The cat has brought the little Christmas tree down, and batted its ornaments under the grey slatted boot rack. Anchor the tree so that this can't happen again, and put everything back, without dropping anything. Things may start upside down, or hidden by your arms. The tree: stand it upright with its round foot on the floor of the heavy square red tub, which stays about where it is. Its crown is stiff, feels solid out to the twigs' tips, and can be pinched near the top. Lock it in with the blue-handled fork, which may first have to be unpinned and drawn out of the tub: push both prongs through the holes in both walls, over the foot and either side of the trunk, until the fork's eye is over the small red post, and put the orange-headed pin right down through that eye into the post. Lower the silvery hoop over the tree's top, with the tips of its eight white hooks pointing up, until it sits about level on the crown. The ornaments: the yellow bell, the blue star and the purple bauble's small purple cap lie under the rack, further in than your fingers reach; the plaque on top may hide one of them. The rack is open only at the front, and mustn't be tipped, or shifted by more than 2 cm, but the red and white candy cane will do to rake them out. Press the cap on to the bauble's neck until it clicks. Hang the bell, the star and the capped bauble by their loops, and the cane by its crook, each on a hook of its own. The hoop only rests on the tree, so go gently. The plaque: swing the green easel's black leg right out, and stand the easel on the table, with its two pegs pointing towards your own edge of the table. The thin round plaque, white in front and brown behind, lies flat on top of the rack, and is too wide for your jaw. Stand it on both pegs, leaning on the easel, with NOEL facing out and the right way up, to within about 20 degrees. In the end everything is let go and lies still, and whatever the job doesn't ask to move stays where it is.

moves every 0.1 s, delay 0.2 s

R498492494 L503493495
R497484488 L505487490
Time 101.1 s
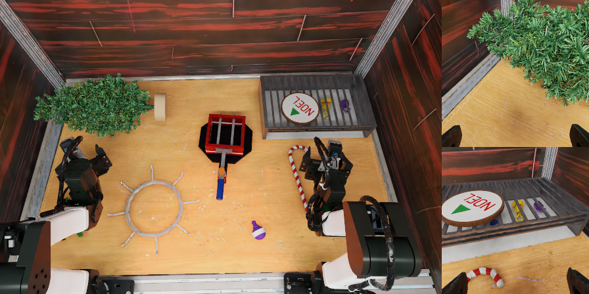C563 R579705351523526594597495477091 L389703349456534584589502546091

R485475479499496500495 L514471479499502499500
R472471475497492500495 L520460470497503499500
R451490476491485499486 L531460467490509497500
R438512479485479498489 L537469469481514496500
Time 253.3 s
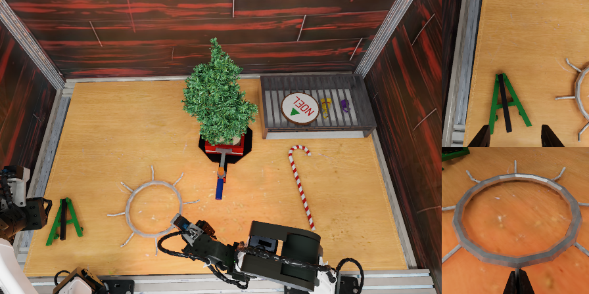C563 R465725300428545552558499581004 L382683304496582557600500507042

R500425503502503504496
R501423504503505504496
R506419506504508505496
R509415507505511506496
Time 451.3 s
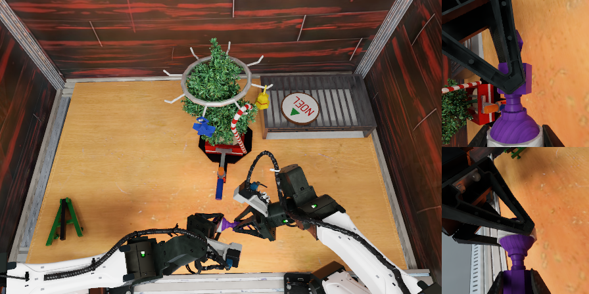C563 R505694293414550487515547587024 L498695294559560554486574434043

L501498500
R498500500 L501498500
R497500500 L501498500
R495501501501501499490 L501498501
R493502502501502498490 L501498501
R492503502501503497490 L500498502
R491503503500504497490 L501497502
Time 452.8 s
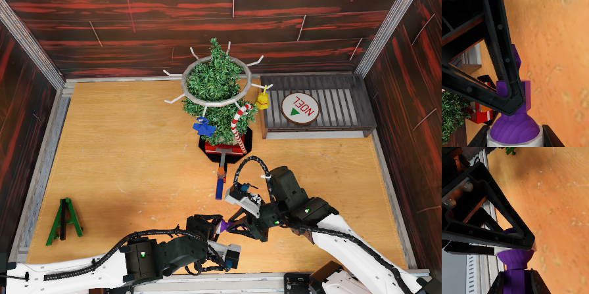C563 R501696293417555490519545588024 L497696293558562554484573434043

R496497503 L506492501501501495490
R496497503 L506491501501501495490
R498497503 L506492501501501495490
R501498502 L506492502501501495490
R505498501501500503490 L506492502501501495490
R510498500500499504490 L506492502501501495490
R512498498499498504490 L506492501501501495490
R512500497499498502490 L504494501500501497490
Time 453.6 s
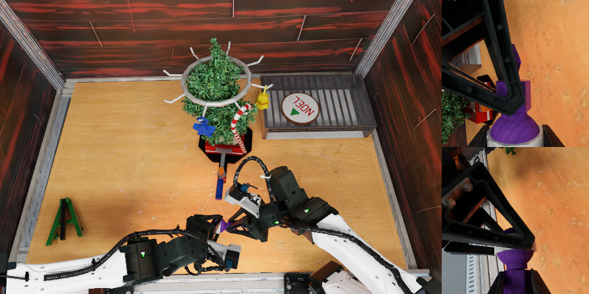C563 R502696293417554489518545588024 L497696294558561554484573434043

R510503497 L502497500
R509505498
R507506499
R506507499499501498490 L498500501
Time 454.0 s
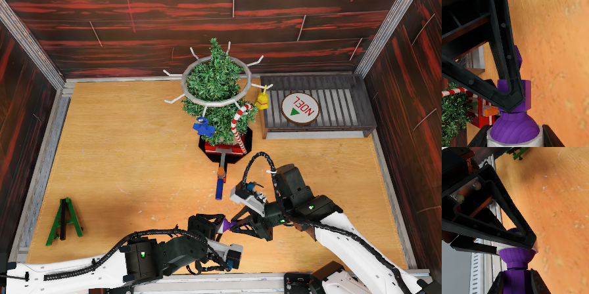C563 R503694293414550487513546588024 L499694293561559553486574434043

R506507500499502497490 L498500502
R506507500498502497490 L498500502
R506507500498502497490 L498500502
R506507500498502497490 L498500502
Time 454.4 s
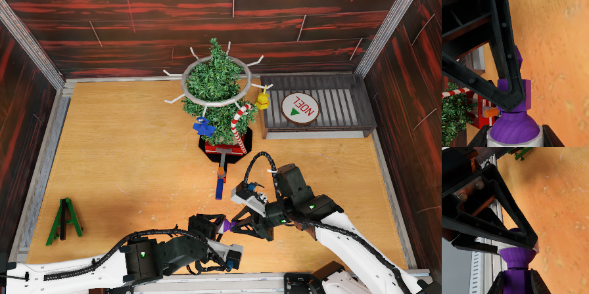C563 R504693292414549486512545588024 L499694293562559553486574434043

R506507500498503497490 L497500502
R506508500498503497490 L497501502
R506508500498503497490 L497501502
R506508500498503497490 L497501502
R506508500498503497490 L497500502
R506508500498503497490 L497500502
R505508500498502497490 L497501501
R505508499498502496490 L497501501
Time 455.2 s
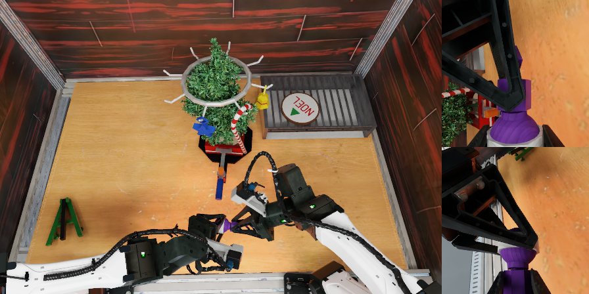C563 R504693292414549486512545588024 L500694293562559553486574434043

R504508499498502496490 L497502501
R504508500499502497490 L497502501
R504508500499502497490 L497502501
R504508500499502497490 L497502501
R504508499499502497490 L497502501
R504508499498502496490 L497502501
R503508500498502497490 L497502501
R503508500498502497490 L497502501
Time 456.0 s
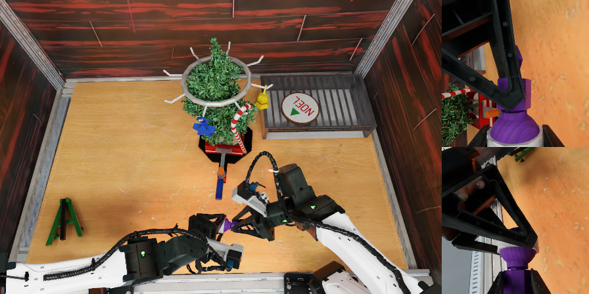C563 R504693292414549487512545589024 L500693293562559552486574434043

R503508500498502496490 L497502501
R503508500498502496490 L497502501
R503506500499501497490 L498500501
R501504500 L501498500
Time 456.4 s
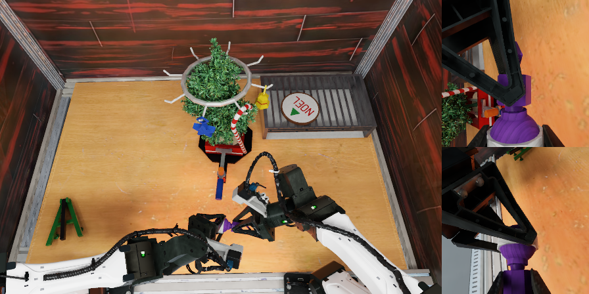C563 R505694292414550487513545588024 L499694293561560552485573434043

R500502499 L502497499
R499501499 L502497499
R498501499 L502497499
R498501499 L503497499
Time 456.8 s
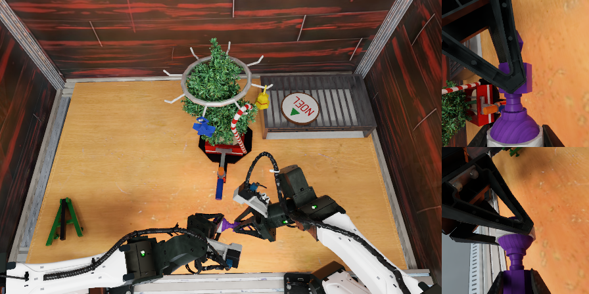C563 R506695293415552488516546587024 L498695294559560553485573434043

R497501500 L503497499
R495501500500500500490 L503497499
R492501501501501499490 L503497499
R489501502 L503497499
R487500503502502499490 L504496498
R486499503503502499490 L505494498501501496490
R487499504503502499490 L506494499501501496490
R488499504503502499490 L506494499501501496490
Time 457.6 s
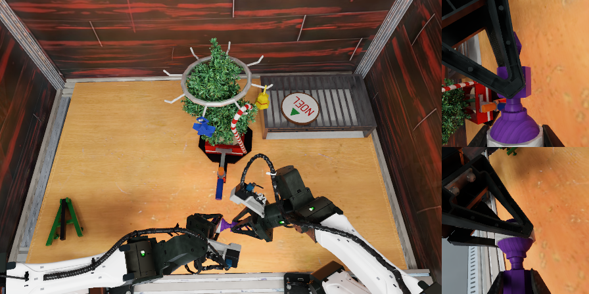C563 R503696293416554490518545587024 L497696294558562553484573433043

R488499503502502499490 L507493498500501495490
R488498503 L508492498500501494490
R489498502 L508492498500501494490
R491497502502501501490 L508492498500501494490
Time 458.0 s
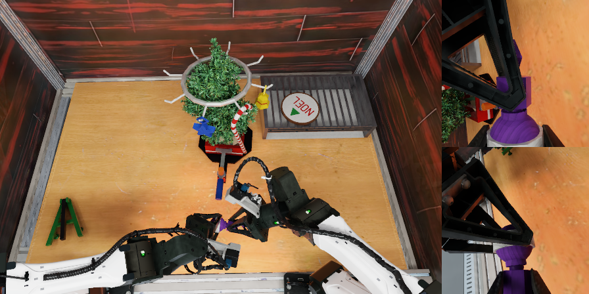C563 R502696293418556492521543588024 L497696294557562554483573434043

R491497502 L509491498500502494490
R491497502 L510491497500502493490
R492496502502499502490 L510490497500502493490
R492496502502499502490 L510490498500502493490
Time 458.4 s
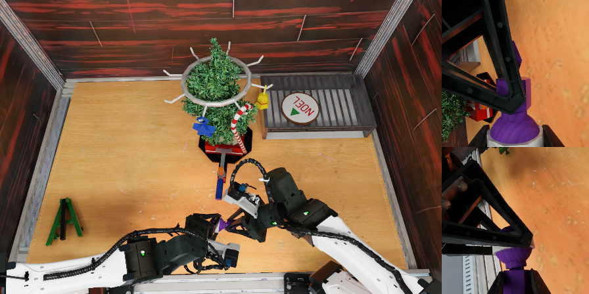C563 R501697294418558493523543587024 L496696294556563554483573434043

R492496502502499502490 L510490498500501493490
R492496502502499502490 L510490498501501493490
R494496501502499503490 L510490498501501493490
R497496501501498503490 L510490498500502493490
R502496500500497504490 L510490498500502493490
R507497499500496504490 L511490498500502493490
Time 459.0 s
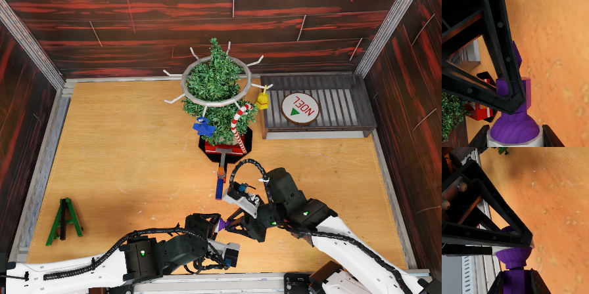C563 R501697294419558494524543587024 L496696294556563554483573434043

R509497496499495505490 L510490497500502493490
R511499495499495504490 L509492497500502494490
R511501495499496502490 L507495496500502496490
R510503494498497500490 L505497496499501497490
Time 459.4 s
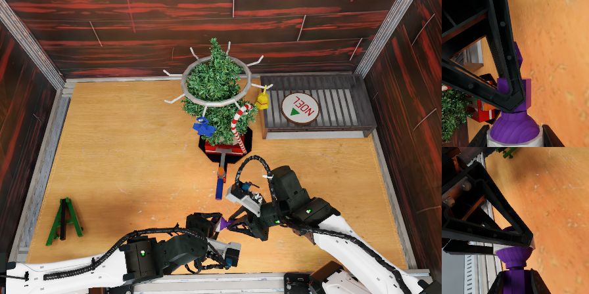C563 R502695294416554492519544588024 L497695295558561554485574434043

R508505495498498499490 L503498497
R507505496 L503498498
R505504496 L503497498
R503504497 L504497497
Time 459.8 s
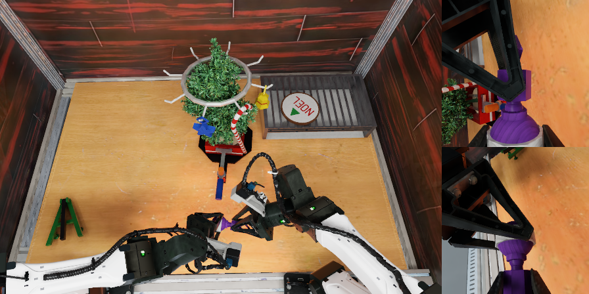C563 R504695293415551489516545588024 L498695294559560554485574434043

R503504497 L504497497
R502503497 L504497497
R502503497 L504497498
R502503497 L504497498
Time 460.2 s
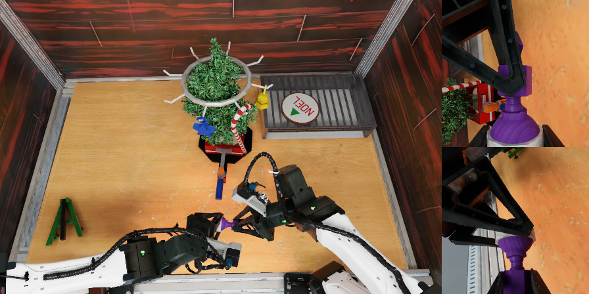C563 R505695293415552489516545588024 L498695294559560554485574434043

R502503497 L503497498
R502503497 L503497498
R501503498 L503497498
R501502498 L503497498
R500502499 L503497498
R500502499 L503497499
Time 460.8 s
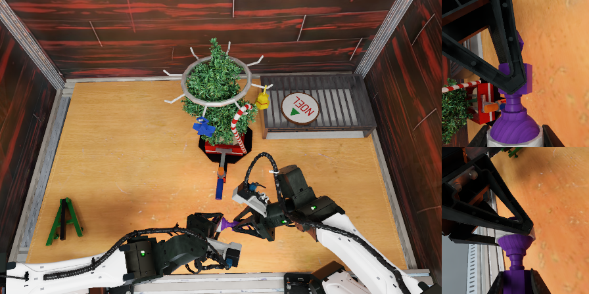C563 R505695293415552489516545588024 L498695294559560554485574434043

L503497499
L503497499
L503497499
L503497499
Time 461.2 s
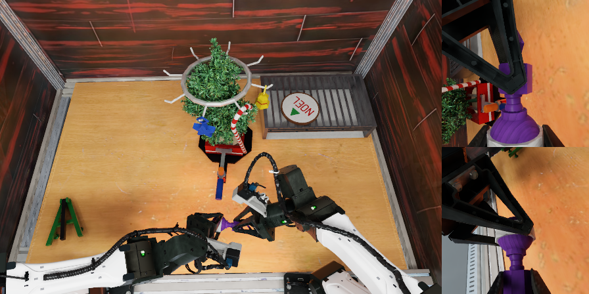C563 R505695293415552489516545588024 L498695294559561554485573434043

L503497499
L503497499
L503497499
L503496500
L503496500
L503496500
L503496500
L503496500
L503496500
L503496500
L503496500
R499501500 L503496500
R498500500 L503496500
R495500501501501499490 L503496501
R493500502501502498490 L503496501
R490500502502503498490 L503496501
R488498503502503499490 L504495501501500497490
R487497504503503499490 L505493501501501496490
R487497504502503500490 L505493501501501496490
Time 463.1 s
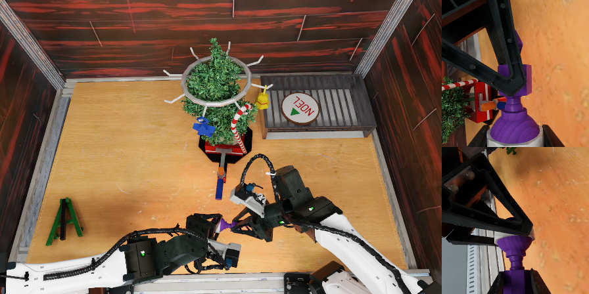C563 R503696293417554490518545588024 L497696294557562554484573433043

R489497504502504499490 L504493502501500496490
R489497504502504500490 L504493502502500496490
R489496504502503500490 L505492502502500496490
R488494505503503501490 L506491502502500496490
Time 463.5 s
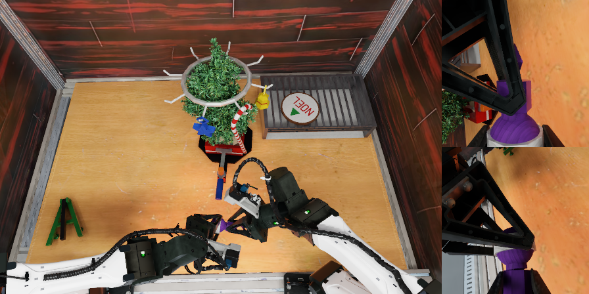C563 R501696293418556492521543588024 L497696294557562553484572433043

R488493505503502502490 L507489502502500495490
R488492505503502503490 L508488502502500494490
R488491505503502503490 L509487502502501494490
R488491505503501503490 L509487502501501494490
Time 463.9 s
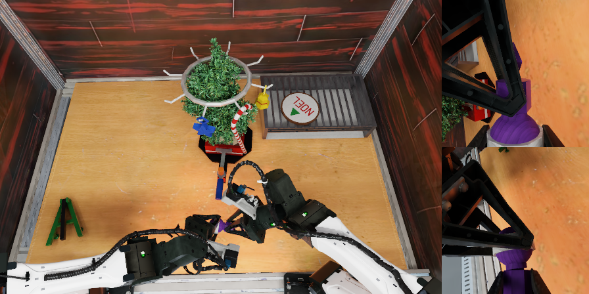C563 R500697293419559493524542588024 L496697294556563554483572433043

R489491505503501504490 L510487501501501494490
R489490505503501504490 L511486501501501493490
R490490505503500504490 L511486501501501493490
R490490505503500504490 L511486501501502493490
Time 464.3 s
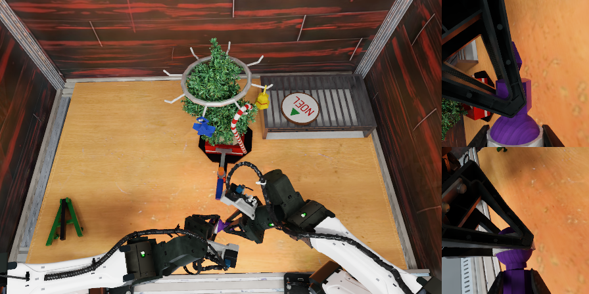C563 R500698293420559494525542587024 L495698294555564554483572433043

R490490505504500504490 L511486501501502493490
R490489505504500504490 L511486501501502493490
R492490504503500505490 L512486501501502493490
R494490504503499505490 L512485501501502493490
R499490503502498506490 L512485501501502493490
R504490502502497507490 L512485501501502493490
R507491500501496507490 L511486501501502493490
R510493498500496506490 L510488500501502494490
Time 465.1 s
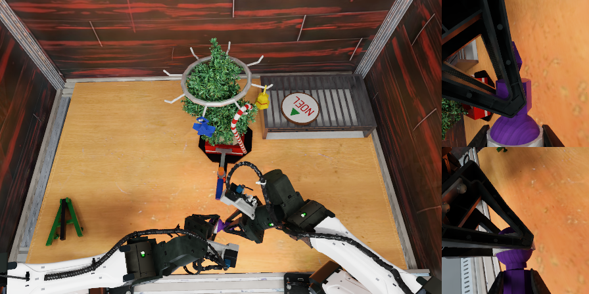C563 R500697293419558494524543587024 L496697294555563554483572433043

R510496497500496504490 L507491500500502496490
R510498497500496503490 L504493500
R509500497500497501490 L502495501
R508501498 L500497501
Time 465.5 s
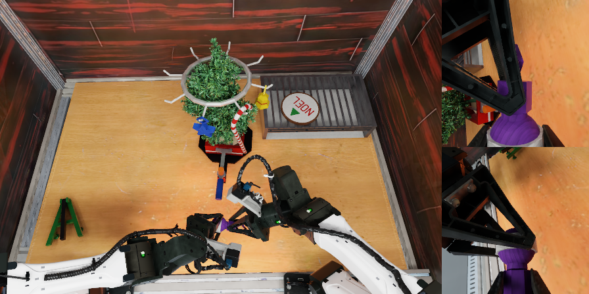C563 R502695293415552490517546587024 L498695294559560554486573434043

R507502500 L499498502
R506503501 L498498503
R505503502 L497498503
R505503502 L496499504502498502490
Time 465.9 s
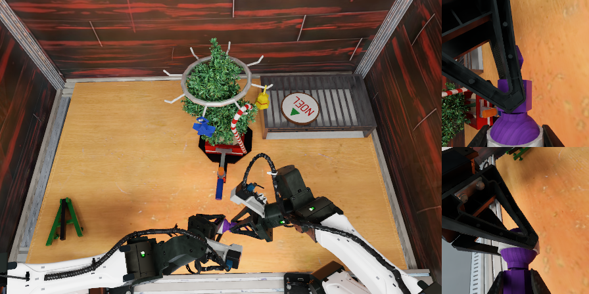C563 R503694292414549487513546588024 L499695293562559552486573433042

R505503503501502497490 L496498504502498502490
R505503503500502497490 L496498504502498502490
R504503503500502497490 L496499505502498502490
R504503503500502497490 L496498505502498502490
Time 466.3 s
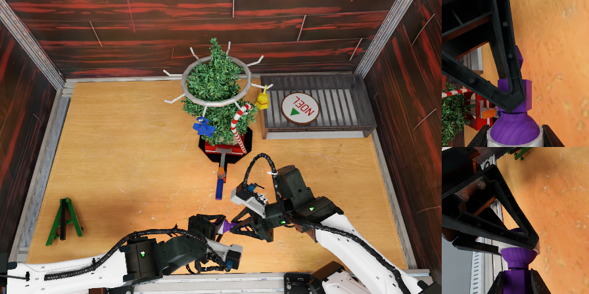C563 R503694292414549486513546588024 L499695293562559551486573433042

R504503503500502497490 L496499505502498502490
R504503503501502497490 L496499505502498502490
R504503503501502497490 L496499505502498502490
R504503503500502497490 L496499505502498502490
R502503504501502497490 L496499505502498502490
R499503504501503496490 L496499504502498502490
R496503505501503496490 L496499504502498502490
R494503506502504495490 L497499504501498502490
R494502506501504496490 L497498503
R496501505501504497490 L499497503
R497500505501503498490 L500496502
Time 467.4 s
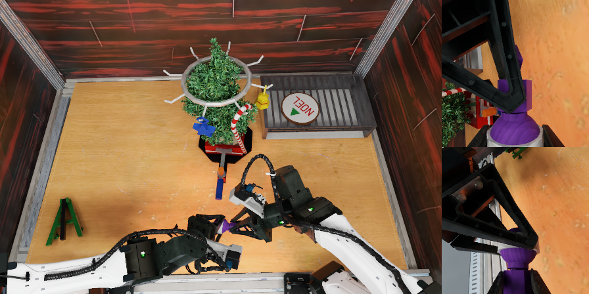C563 R503695292415551488514545588024 L499695293561560552485573433042

R498500504 L501495502
R498500504501502499535 L501495501
R498499503501502499535 L501495501
R499499503501502499528 L501496501
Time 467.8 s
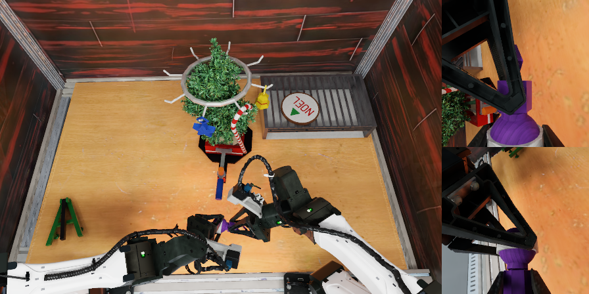C563 R502695293416553489517545588027 L498695294560560553485573434042

R497495502 L493511499499500505490
R497493502 L487524497497500510490
R496492501501499503500 L485529496497500512490
R496492501501499503500 L485530496497500513490
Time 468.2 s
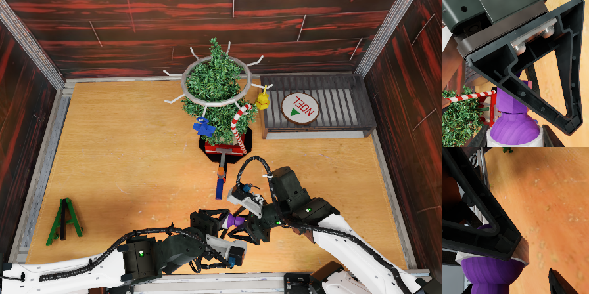C563 R503697293418556490520545587057 L502687295566551555494577436042

R496491501502499503500 L485530496496500513490
R496490502502499504500 L484530497496500513490
R495489502502499504500 L485530496496500513490
R500486503503499504500 L485530495496500513490
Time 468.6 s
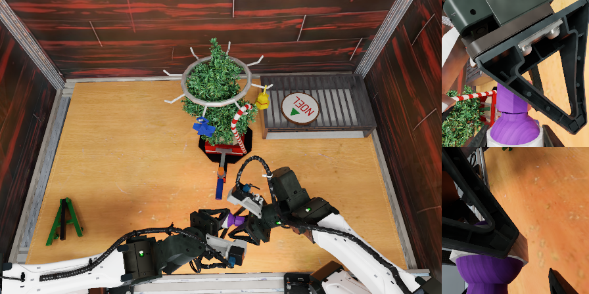C563 R503698293418556490521546587057 L502686295566550555495577437042

R505484503503499504500 L485530495496500513490
R515476504503499504500 L485530496496500513490
R523467505504498505500 L485530496496500513490
R529460506506499505500 L485530496496500513490
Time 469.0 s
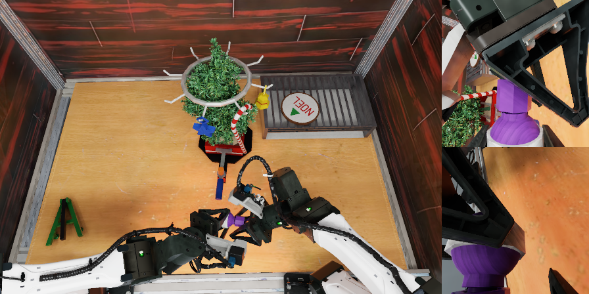C563 R505699293419558489522547586057 L502686295566550556495577437042

R536464505506500503500 L481538495495500516490
R544474506506510495500 L475550493494500521490
R550482506506518489500 L469561493494500526490
R549484507509524485500 L471559492493501525490
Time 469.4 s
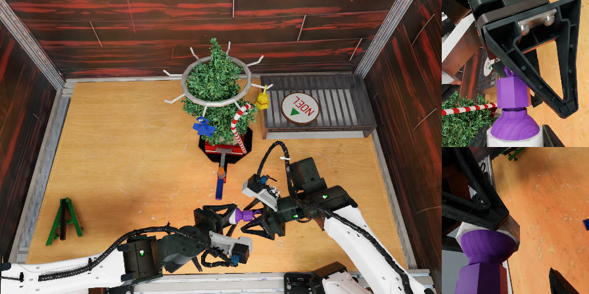C563 R513689295416553491520546586058 L506678296572541557504579439043

R546481508510527483500 L474552492494501521490
R546481509510530482500 L477547492495501519490
R548482512508533482500 L478545492495502518490
R547483513507533483500 L478544493495502518490
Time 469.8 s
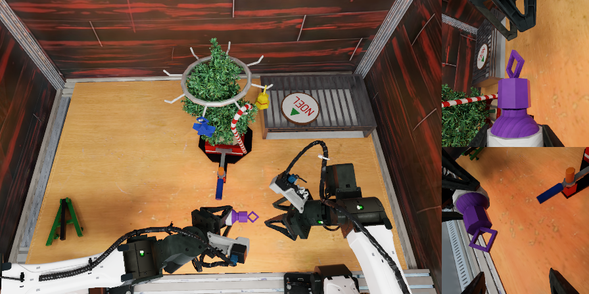C563 R530686298426566517549534580058 L504683296568546557499578438042

R545483514507533484500 L479544493495501518490
R540484514507529486500 L479543492495502518490
R537483513508527487500 L479543492495502518490
R532482513508523489500 L479543493495502518490
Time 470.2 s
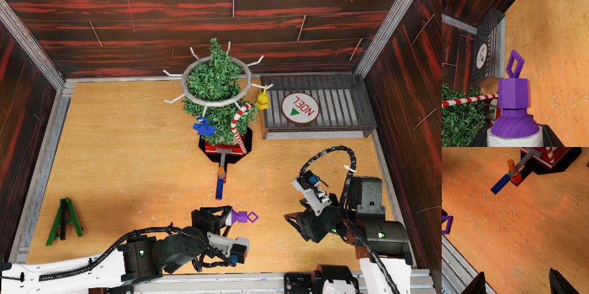C563 R544683300449576541576518562058 L504683296568546557499578438042

R528481513509520491500 L479543492495502517490
R522480512509517494500 L480543492495502517490
R518479512510514495500 L480543492495502517490
R512479511511510497500 L480542492495502517490
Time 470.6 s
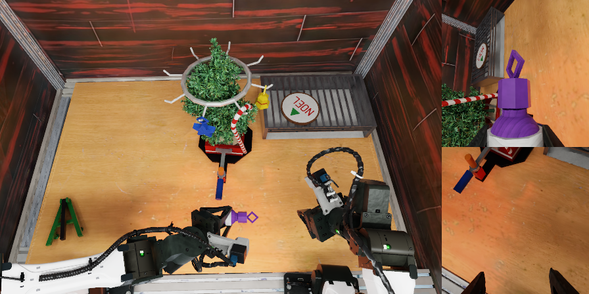C563 R553683301469581550589507545058 L504683296568547557499578437042

R508478511511507498500 L480542492495502517490
R504478511511505500500 L479542493495501517490
R502479511510503500500 L479542493495501517490
R501479511510502501500 L479542493495502517490
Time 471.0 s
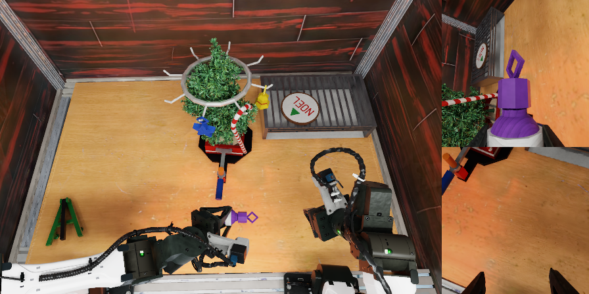C563 R557683302477582552593502537058 L504683296568547557499578437042

R500478511510502501500 L480542492495502517490
R500478511510501501500 L480542492495502517490
R499478511510501501500 L480542492495502517490
R500479511510501501500 L480542493495502517490
R499480511510501501500 L480543492495502517490
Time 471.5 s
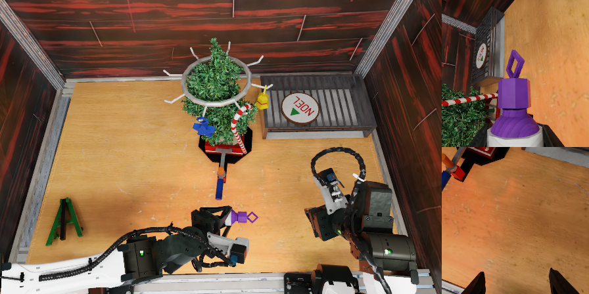C563 R558683302478582553593502536058 L504683296568547557499578438042

R500480511510501501500 L480542492495502517490
R499480511510501501500 L480542492495501517490
R499480511510501501500 L479542493495501517490
R499479511510501501500 L479543493495501517490
R499479511510501501500 L479543493495501517490
R499479511510501502500 L480543492495502517490
R499479511510501502500 L480543493495502517490
R499479511510501502500 L479543493495501517490
R498479511510500502500 L480543493495502517490
R498479511510500502500 L480543492495502517490
R498479511510500502500 L480543493495502517490
R498479510510500502500 L480543492495502517490
R498479511510500502500 L480543492495502517490
R497482509509500501500 L480542492495502517490
R497485508508500501500 L480542492495501517490
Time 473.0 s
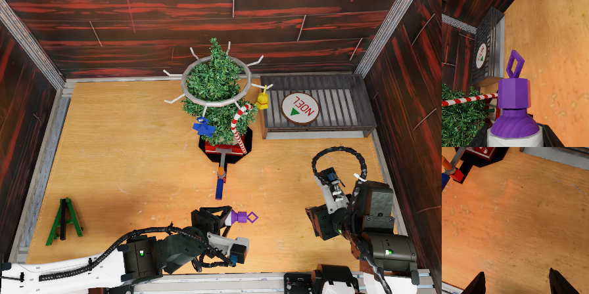C563 R558682302479582554594501535058 L504683296568547557499578438042

R498486507507500501500 L480543492495501517490
R499486507507500501500 L479543493495501517490
R499486506507500501500 L479543494495501517490
R498486506507500501500 L479542493495501517490
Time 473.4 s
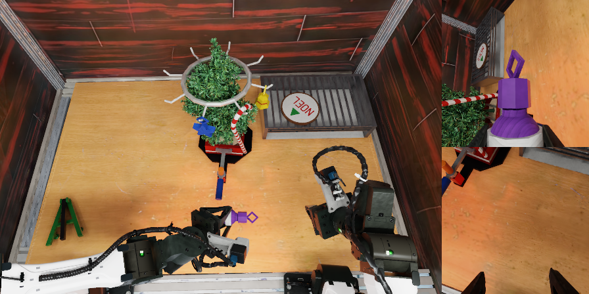C563 R558681303479581555594501535058 L504683296568547557499578438042

R498486506507500501500 L473535495495501515490
R498486506507500501500 L466527497495501512490
R499486506507500501500 L451510500495500507490
R499486506507500501500 L441498504495500503490
R498486506507500501500 L436492505495500501490
R498486506507500501500 L438494503494502501490
